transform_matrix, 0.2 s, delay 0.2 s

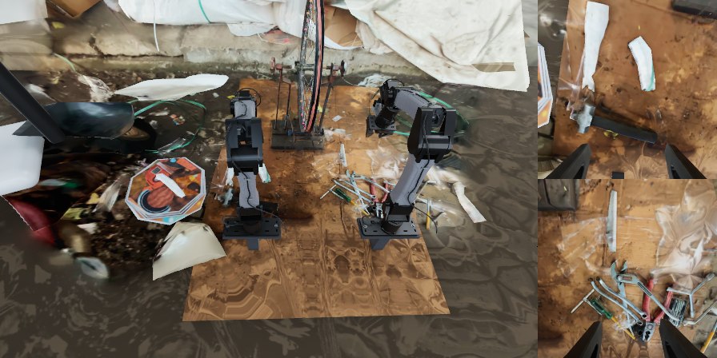R 370 -250 270, 27 2 -96, -2 -100 -3, 52. L 317 267 264, 26 -2 -97, 14 -99 5, 68. Camera -496 191 1057, 62 0 -78, 0 -100 0
right matrix: 0.964 -0.024 0.266 0.370 -0.031 -0.999 0.021 -0.250 0.265 -0.029 -0.964 0.270; gripper: 0.052
left matrix: 0.957 0.138 0.256 0.317 0.148 -0.989 -0.017 0.267 0.251 0.055 -0.967 0.264; gripper: 0.068

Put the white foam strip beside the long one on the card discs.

right matrix: 0.978 -0.070 0.198 0.404 -0.072 -0.997 0.005 -0.237 0.198 -0.019 -0.980 0.206; gripper: 0.051
left matrix: 0.958 0.212 0.191 0.338 0.218 -0.976 -0.009 0.257 0.185 0.050 -0.981 0.194; gripper: 0.067
